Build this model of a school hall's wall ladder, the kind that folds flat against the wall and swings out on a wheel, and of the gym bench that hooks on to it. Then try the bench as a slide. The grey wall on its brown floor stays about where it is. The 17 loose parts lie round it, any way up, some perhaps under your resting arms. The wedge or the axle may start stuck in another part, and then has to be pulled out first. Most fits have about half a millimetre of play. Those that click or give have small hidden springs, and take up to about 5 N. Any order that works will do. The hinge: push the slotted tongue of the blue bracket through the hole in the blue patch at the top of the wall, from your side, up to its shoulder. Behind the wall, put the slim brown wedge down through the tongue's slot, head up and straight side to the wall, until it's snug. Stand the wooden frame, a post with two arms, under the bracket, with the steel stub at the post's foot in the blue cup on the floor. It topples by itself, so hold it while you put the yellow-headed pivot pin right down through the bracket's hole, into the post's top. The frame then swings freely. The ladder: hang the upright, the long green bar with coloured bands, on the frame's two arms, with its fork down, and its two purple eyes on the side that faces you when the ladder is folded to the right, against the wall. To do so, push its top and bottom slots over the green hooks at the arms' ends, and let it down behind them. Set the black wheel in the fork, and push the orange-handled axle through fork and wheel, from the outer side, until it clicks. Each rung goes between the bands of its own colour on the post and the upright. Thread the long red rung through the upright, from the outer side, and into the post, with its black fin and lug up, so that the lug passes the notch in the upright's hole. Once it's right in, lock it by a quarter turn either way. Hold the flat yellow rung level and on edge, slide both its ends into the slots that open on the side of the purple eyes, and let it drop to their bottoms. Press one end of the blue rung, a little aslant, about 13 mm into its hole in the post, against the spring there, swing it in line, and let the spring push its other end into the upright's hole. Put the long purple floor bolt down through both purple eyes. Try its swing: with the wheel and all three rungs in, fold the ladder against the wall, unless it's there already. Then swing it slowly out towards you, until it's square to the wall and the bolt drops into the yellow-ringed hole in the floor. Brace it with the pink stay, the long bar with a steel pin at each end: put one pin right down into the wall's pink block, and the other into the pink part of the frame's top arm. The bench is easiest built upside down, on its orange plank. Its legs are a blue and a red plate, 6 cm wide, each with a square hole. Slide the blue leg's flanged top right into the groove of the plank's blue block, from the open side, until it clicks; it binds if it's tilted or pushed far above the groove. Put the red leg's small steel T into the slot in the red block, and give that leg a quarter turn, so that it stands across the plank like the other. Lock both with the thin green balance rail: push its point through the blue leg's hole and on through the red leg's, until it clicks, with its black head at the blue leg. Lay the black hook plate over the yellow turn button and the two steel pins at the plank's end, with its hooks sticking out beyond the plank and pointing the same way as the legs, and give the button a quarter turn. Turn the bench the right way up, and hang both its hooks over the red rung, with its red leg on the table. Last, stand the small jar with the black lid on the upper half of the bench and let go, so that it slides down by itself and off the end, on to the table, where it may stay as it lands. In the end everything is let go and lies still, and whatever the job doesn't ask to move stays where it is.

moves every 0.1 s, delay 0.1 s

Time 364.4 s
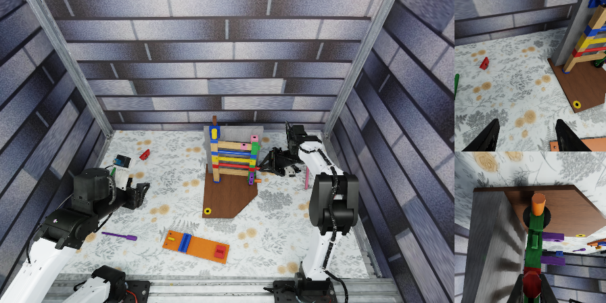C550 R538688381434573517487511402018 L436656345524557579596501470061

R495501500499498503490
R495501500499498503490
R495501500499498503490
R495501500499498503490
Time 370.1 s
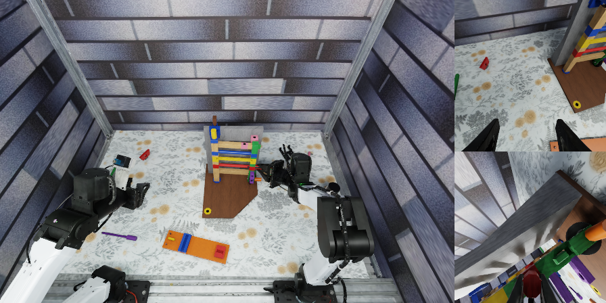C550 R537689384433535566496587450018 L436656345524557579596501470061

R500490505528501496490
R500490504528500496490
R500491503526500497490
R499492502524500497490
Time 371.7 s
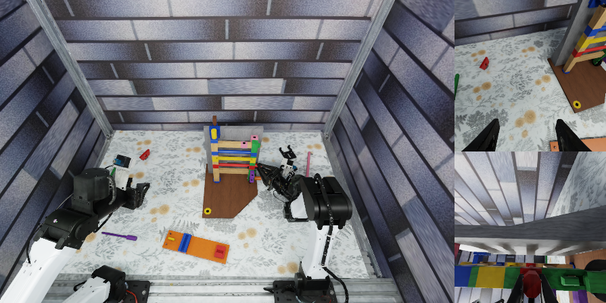C550 R537688386432496574500600505018 L436656345524557579596501470061

R497503497
R497503498
R497503497
R497503498
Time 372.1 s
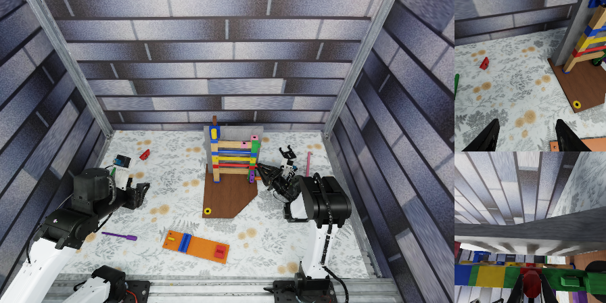C550 R537688386432496574500600506018 L436656345524557579596501470061

R497503498
R497503498
R497503498
R497503498
R497503498
R498503498
R498503499
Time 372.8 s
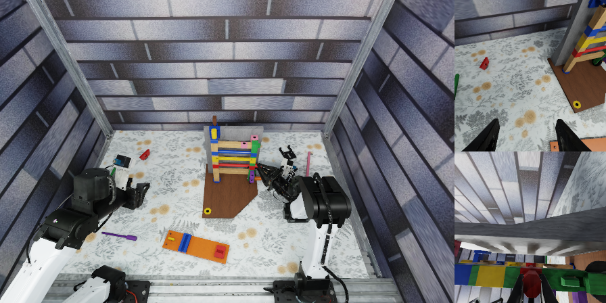C550 R537688385433495574501600507018 L436656345524557579596501470061

R498503499
R498503499
R499502499
R501501500500502500490
R503499501
R505498501500503500490
R504498502500503500490
R504498502
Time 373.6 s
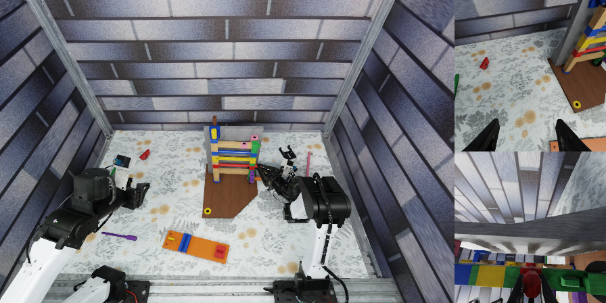C550 R537688385433495574501600507018 L436656345524557579596501470061

R504498502
R504498502
R504498502
R504498502
R504498502
R504498502
R504498502
R504498502
R503498502
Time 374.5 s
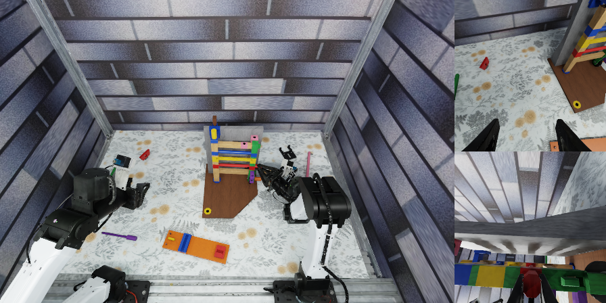C550 R537688385433496574501600506018 L436656345524557579596501470061

R503498502
R503498502
R503498503
R503498503
R503498503
R503498503
R503499502
R503498502
R503498502
R503498502
R503498502
R503498502
R503498502
R503498502
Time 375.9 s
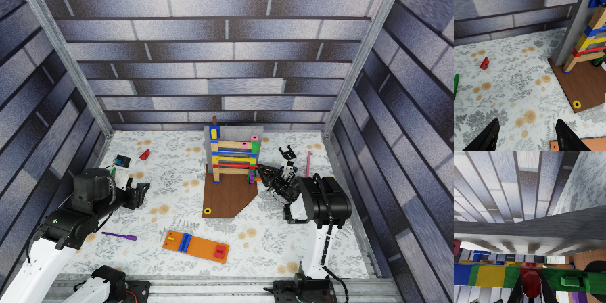C550 R537688385433496574501600506018 L436656345524557579596501470061

R501499499501501500523 L498506498498502505485
R499500496500500500523 L497512496497505510485
R499500496500500500520 L494522493494509517491
R500498498 L492530490492512522500
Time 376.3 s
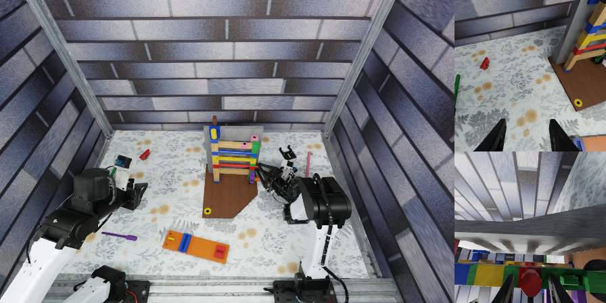C550 R536689384433497574501600505039 L436657344524559578594506467047

R501496500 L489540487488517529500
R502496500 L486547484485520534500
R508496500501499501500 L483552481482524537500
R514496500501498501500 L481554478481528538500
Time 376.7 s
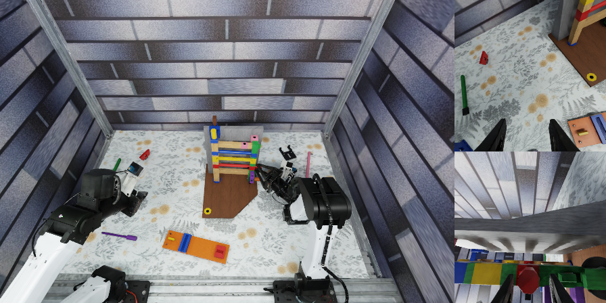C550 R536689384433497574502600505040 L434668342518572567582526449046

R525502506498500499500 L479554476479530538500
R535508511496503497500 L478553474478532537500
R538514519493507493500 L477550473477534535500
R538518525492510489500 L475549472476535533500
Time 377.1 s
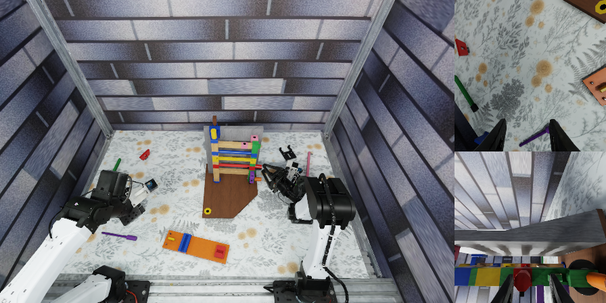C550 R546692386436503577505600500040 L429683337506588546552537423046

R538521528489512483500 L474547471475534530500
R542525531487514478500 L475544471475534527500
R545527529484514474500 L476539471476531524500
R546529526483513471500 L477535472477529521500
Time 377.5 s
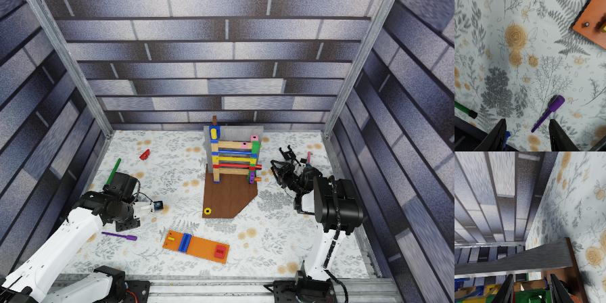C550 R556696395447521582523597490040 L423696331493596526515527405046

R545530518480511469500 L479530474479525517500
R545529511478509467500 L481526476480521515500
R545525503476505465500 L484522479483517512500
R545520497475502464500 L486520481485514510500
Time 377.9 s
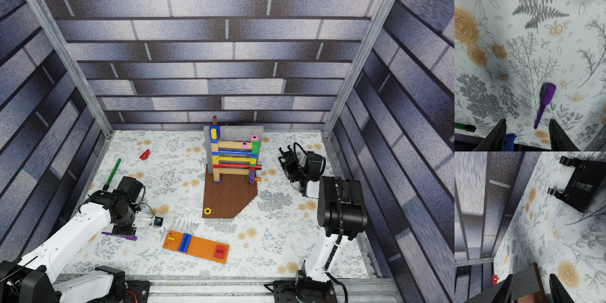C550 R567702402464549580550582472040 L419704327483598513491512401046

R545516488472498463500 L488515483489509507500
R545514481470495462500 L491512486491506505500
R545510475469491464500 L492508487493503503500
R545511471467488465500 L494508488493502502500
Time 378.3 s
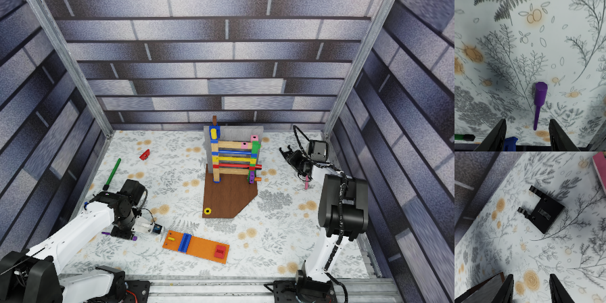C550 R578700402484574566577551461040 L417707326480598510483506402046

R543515470467487470500 L494507487493501502500
R540521470466486473500 L495506487493501502500
R536526472469487478500 L495505487493500502500
R533525477472488482500 L495505487494500502500
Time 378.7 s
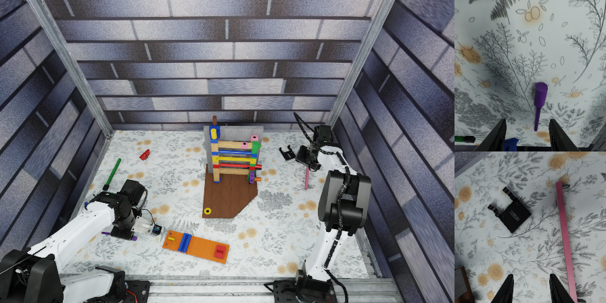C550 R589699399500590545592517465040 L417708326480598509482506402046

R528524484478491487500 L495505487494500502500
R525523491483493490500 L495505487494500502500
R518521494488497494500 L495504487494500502500
R513519496491499497500 L495504487494500502500
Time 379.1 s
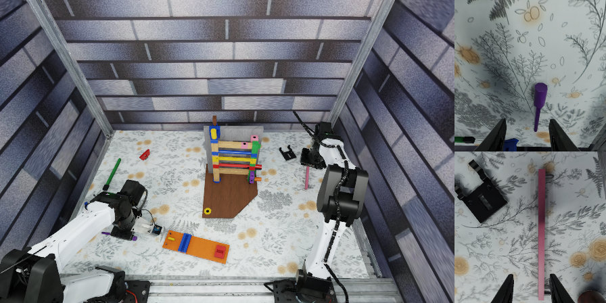C550 R595704396507595530597501474040 L417708325480598509482505402046

R510515497494501498500 L495503488494500502500
R509513499496502499500 L496503489495500502500
R509511500497503500500 L496503489495500502500
R509511500497504500500 L496503489494500502500
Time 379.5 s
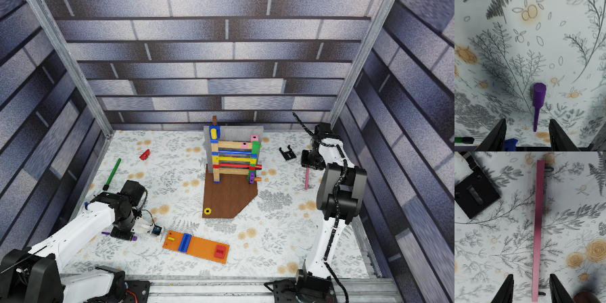C550 R596705396507596528597499476040 L417708325479597509482505402046

R509511500497504500500 L496502489495500501500
R508510500497504500500 L496502489495500501500
R508510500498504500500 L497502489495500501500
R508510500498504500500 L497502489495500501500
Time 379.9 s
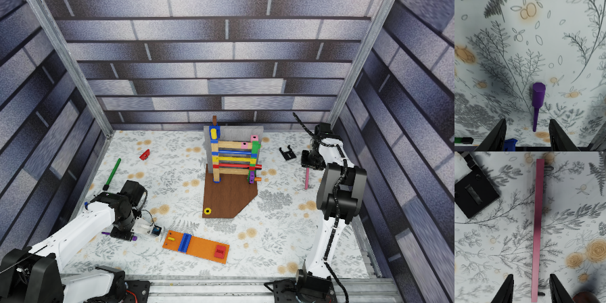C550 R596705396508596527597499476040 L417709325479597508482504402046

R508510501498504500500 L497502489495500501500
R508510501498504500500 L497502489495500501500
R508510500498504500500 L497502489495500501500
R508510500498504500500 L497502489495500501500
R508510501498504500500 L497502490495500501500
R508510500498504500500 L498501492496500501500
R508510500498504500500 L499501495
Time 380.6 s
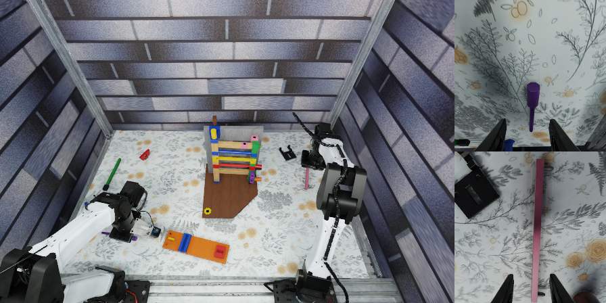C550 R596705396508596527597499476040 L416709323479598505482501402046

R508510500498504500500 L500501497
R508510500498504500500 L500501498
R508510500498504500500 L500501498
R507509501498503500500 L500501498
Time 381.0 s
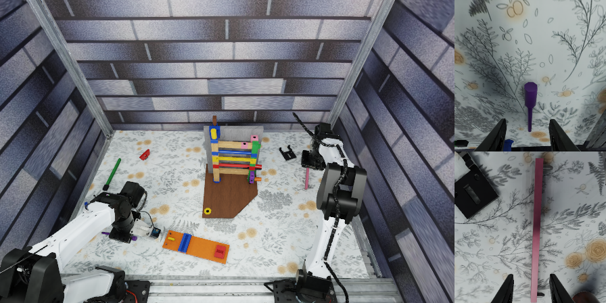C550 R597706395508596526597499476040 L416709323478598505482501402046

R504505502
R502501502 L500500498
R501498502
R500498501
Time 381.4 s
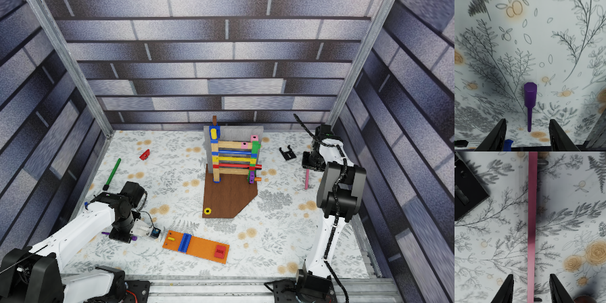C550 R598708396508597525597498475040 L416709323478598504482500402046

R500498501
hold
hold
hold
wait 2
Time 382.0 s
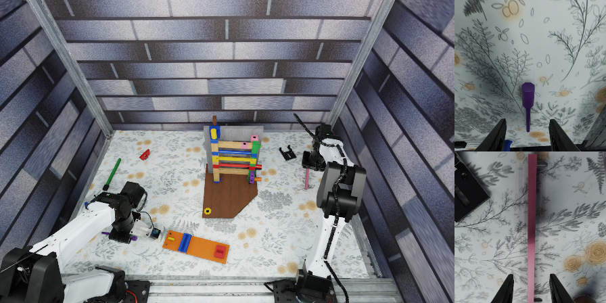C550 R598708396508596525597498474040 L416709322478598503482499402046

hold
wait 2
R501505504501501500500 L499506504502500500500
R502510508 L498511508504501500500
R503516510 L497517507504501500500
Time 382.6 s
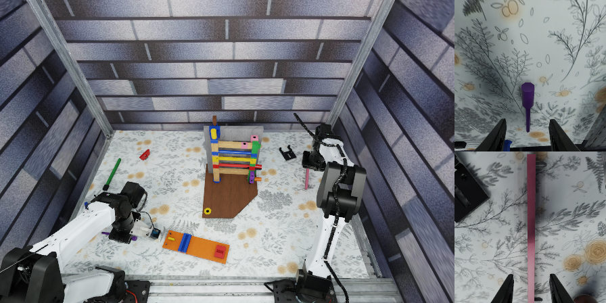C550 R598709396508597525596499473040 L416710322478597504482500402046

R503517511 L496518506503501500500
R503515510 L496516507
R503508509503501500500 L498511507503501499500
R503507508503501500500 L498509507503500499500
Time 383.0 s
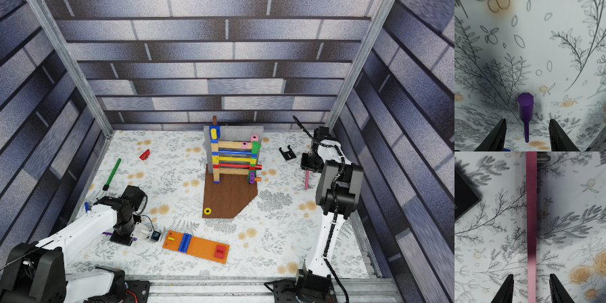C550 R598714397508597524596499473040 L414715322477597503482499402046

R503508506 L498509505
R502510506 L498510503
R501509505 L498509502
R501509503 L499507503501500500500
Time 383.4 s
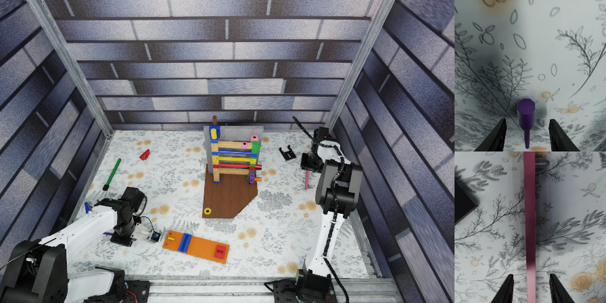C550 R599715399508597525596499472040 L414717322478597504482500402046

R500508502 L499505503
R500508501 L499505503
R500510500 L499504502
R500510499 L499504502
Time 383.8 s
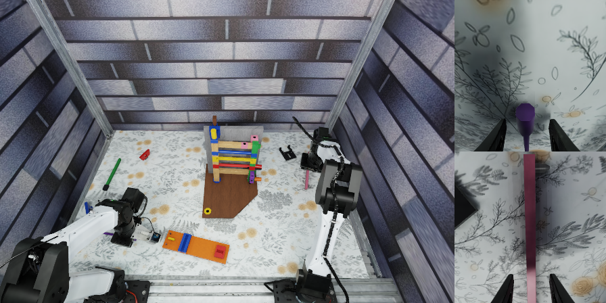C550 R599715400509596526596499472040 L414718322477597503482499402046

R500510499 L499504501
R499510498 L499503502
R499509498 L499502502
R499508498 L499502503
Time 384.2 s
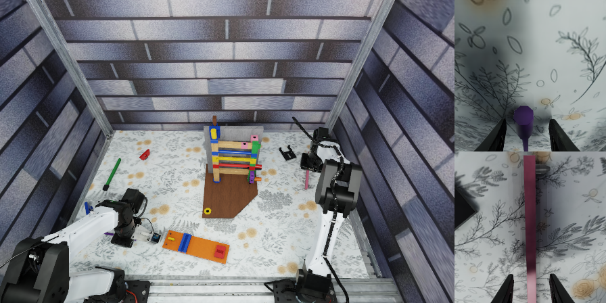C550 R599716400509596526596499472040 L414719322477597504482499402046

R499508497 L499502503
R499508497 L499501503
R499508497 L499501502
R499508498 L499502502
R500508498 L499502502
R500506499 L499501502
R500505500 L499501502
R500505499 L499501502
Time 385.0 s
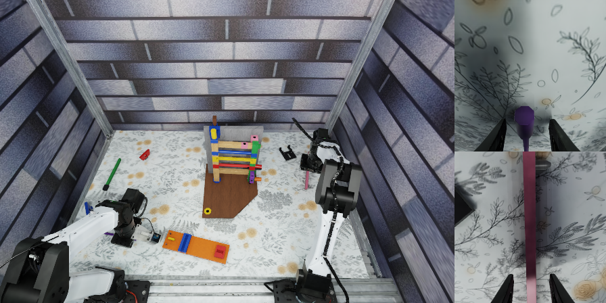C550 R599717400509596526596499472040 L414719322477597504482500402046

R499505499 L499502502
R499505499 L499502502
R499505499 L499501502
R499505499 L499501502
R499505499 L499501502
R499505499 L499501502
R499505499
R499505499
R499504499
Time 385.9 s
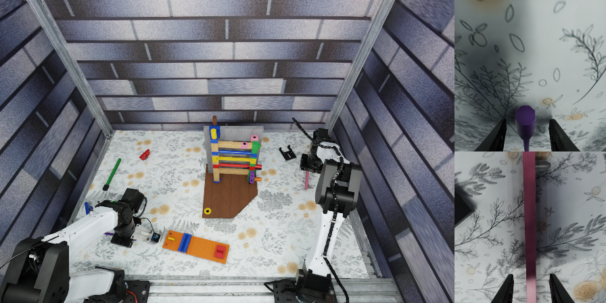C550 R599717399509596526596499472040 L413719322478597504482500402046

R499503499
hold
hold
R500500500499500500460 L500500500499500500460
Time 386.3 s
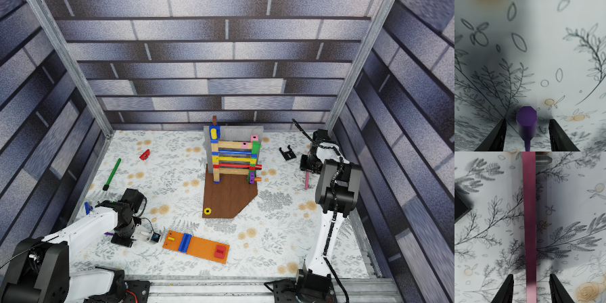C550 R599718399509596526596499472040 L413719323478597505482501402046

R500500500499500500460 L500500499499500500460
R500500500499500500483 L500500499499500500473
R500499500499500500492 L501500500500500500485
R500499500499500500492 L501500500500500500485
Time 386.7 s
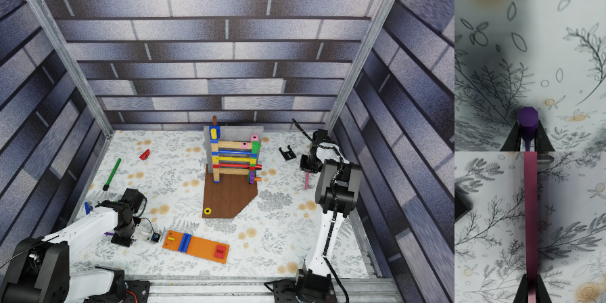C550 R599718399509596525596499472009 L413719323478597505482500402016

R500499500499500500492 L501500499499500500485
L501500499
L500500500
hold
L501500500
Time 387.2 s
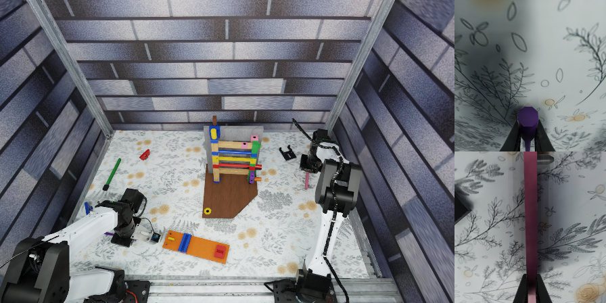C550 R599718400509596525596499472010 L413719323478597505482500402016

L501500500
L501500500
R499493496499500500491 L500492495498500500490
R498486493497500501491 L499484491496500500490
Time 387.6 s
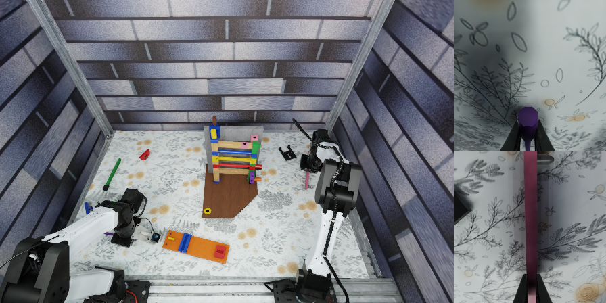C550 R599718399508596525596499472010 L413719323478597505482500402016

R499475496500499500491 L500473491496499500490
R500464501503499499491 L502464496498498499490
R499454495508499498491 L514459506503494497490
R499443487512499497491 L526459511506490495490
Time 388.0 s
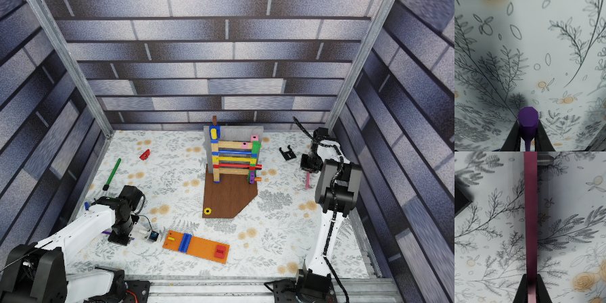C550 R598715397508597521596499472010 L413711323477597504483500401016

R495431470516498495491 L543462518509485493490
R493424462519498494491 L556464523511481492490
R491424457522497493491 L564469527513478490490
R490426457524497492491 L566471530514475490490
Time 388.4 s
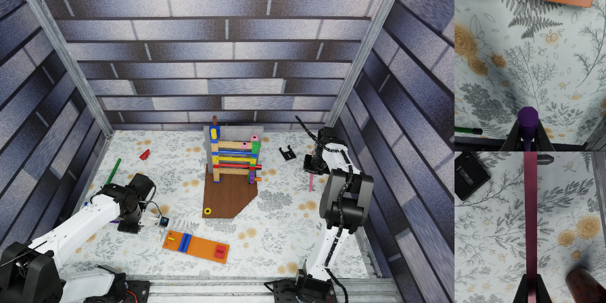C550 R595697383510595531596499472010 L429700332482597514492512401015

R489432454526497492491 L567472532517473488490
R488434453527497491491 L568472534519473488490
R487438455528497491491 L568472535521473486490
R486441458529497491491 L569472538523474485490
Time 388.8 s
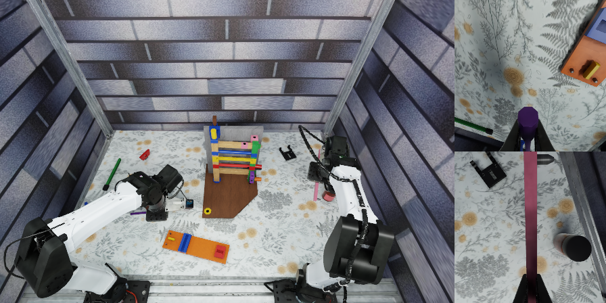C550 R591679364515585550596499473010 L451693340488596525512527404016

R488447463528497492491 L569470539524475482490
R489453467526497493491 L570469539525476481490
R490458473524497493491 L570467538526476478490
R490464477522497494491 L571465538526477477490
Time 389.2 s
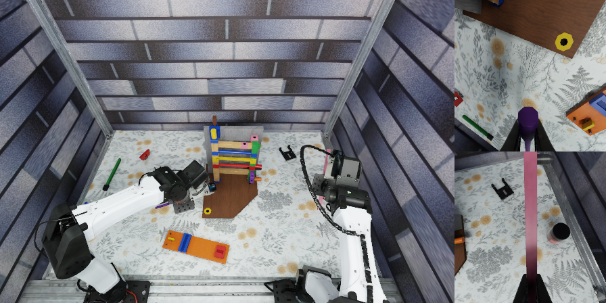C550 R587665350520570569596499473010 L472687350494590543533542416016

R491470482519497495491 L571463536526477474490
R492473486516497495491 L571461536526478472490
R494480493513498496491 L570459534527478470490
R495485497510498497491 L569456533527478468490
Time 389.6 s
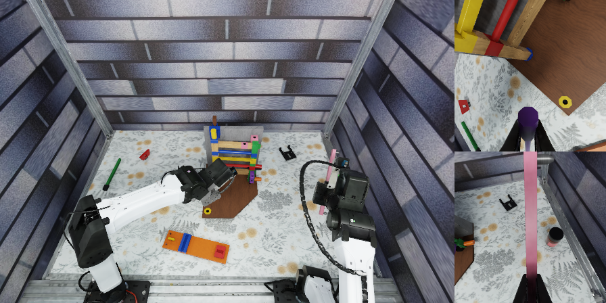C550 R585658343521559578597500474010 L493680359503579561556549433016

R497490499507498497491 L567454532527477466490
R499490500507499497491 L565452531527477463490
R499490500507499497491 L559452529526477462490
R499490500507499498491 L554452527525477461490
